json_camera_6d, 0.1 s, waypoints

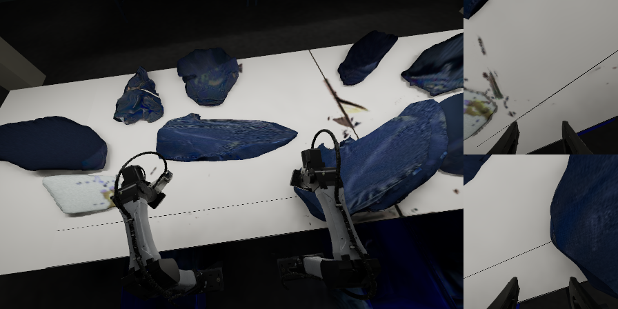R 287 118 780, 5 21 98, 95 29 -11, 51. L -323 177 790, -6 24 97, 80 59 -10, 46. Camera 967, -6 -45 -89
{"right": {"position": [0.287, 0.118, 0.780], "rotation": [0.303, -0.935, 0.182, 0.952, 0.286, -0.114], "gripper": 0.051}, "left": {"position": [-0.323, 0.177, 0.790], "rotation": [0.593, -0.772, 0.229, 0.803, 0.589, -0.096], "gripper": 0.046}}

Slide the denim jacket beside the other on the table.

{"right": {"position": [0.326, 0.111, 0.781], "rotation": [0.278, -0.936, 0.217, 0.961, 0.268, -0.073], "gripper": 0.052}, "left": {"position": [-0.323, 0.177, 0.790], "rotation": [0.592, -0.775, 0.223, 0.804, 0.587, -0.094], "gripper": 0.047}}
